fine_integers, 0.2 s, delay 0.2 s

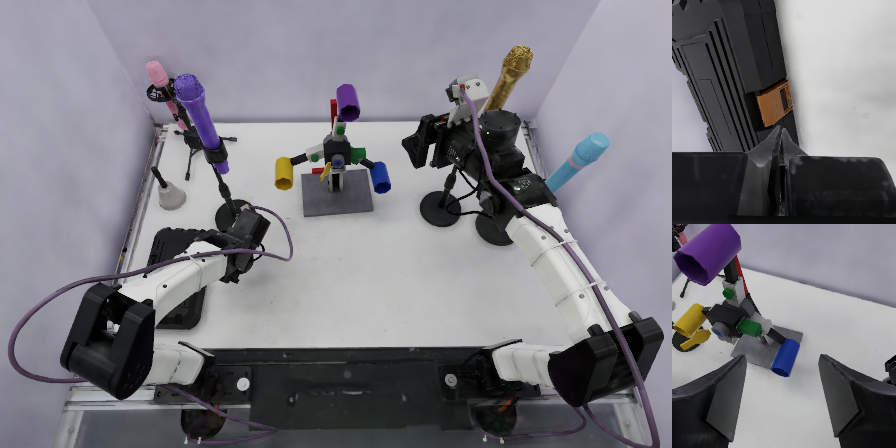R 389 -150 355, 86 47 -23, 45 -88 -14, 65. L 238 300 83, 42 44 -79, -19 -81 -55, 0. Camera -157 12 948, 51 1 -86, -1 -100 -1
38937,-15048,35461,-21591,-3906,-16541,6543,23760,30045,8326,-25235,4157,-4940,0

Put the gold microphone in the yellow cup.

39423,-21381,36831,-22416,-3066,-16434,6464,23757,30063,8324,-25237,4148,-4937,0
